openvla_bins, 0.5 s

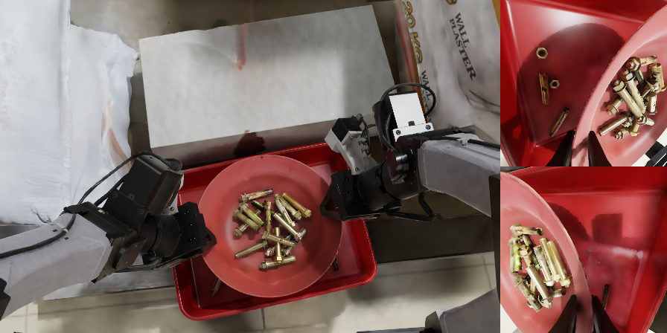R 123 63 847, -50 32 80, 84 -4 54, 14. L -67 112 833, 52 19 83, 82 -40 -41, 14. Camera 907, -1 -34 -94

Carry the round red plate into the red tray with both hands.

128 133 140 128 129 127 0 128 134 140 127 127 129 0
